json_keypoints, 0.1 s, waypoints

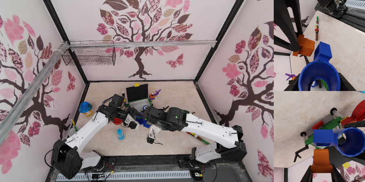R 181 -36 258, 51 17 -84, 26 90 34, 33. L 202 44 223, -5 -85 -52, -58 45 -68, 57. Camera -125 60 888, 64 -1 -77, -3 -100 -1
{"right": {"points": [119.4, -56.3, 358.8, 173.7, -59.6, 248.6, 187.6, -11.5, 267.0]}, "left": {"points": [207.7, 145.8, 285.7, 179.1, 60.9, 196.9, 224.4, 26.2, 249.4]}}

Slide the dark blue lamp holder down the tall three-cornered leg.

{"right": {"points": [115.0, -60.0, 357.9, 174.1, -41.0, 254.8, 178.8, -23.3, 262.7]}, "left": {"points": [207.5, 146.2, 285.9, 191.1, 51.8, 211.4, 212.2, 35.7, 235.8]}}
